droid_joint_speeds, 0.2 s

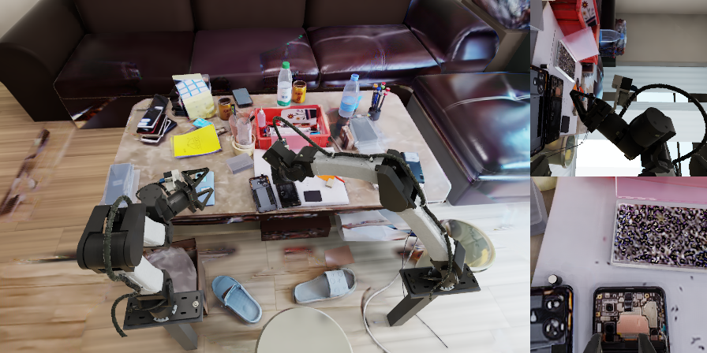R joints 54 139 118 -41 29 41, 405 15 76, 63 5 -77, 10 -100 1, 26. L joints -2 83 13 69 48 -91, 311 263 177, 64 -77 -1, 2 1 100, 92. Camera -296 152 901, 64 -7 -76, -10 -99 0

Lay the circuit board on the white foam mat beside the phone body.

[-0.04, 0.48, 0.59, -0.14, -0.06, -0.02, 0.72, 0.00, 0.00, 0.00, 0.00, 0.00, 0.00, 0.00]
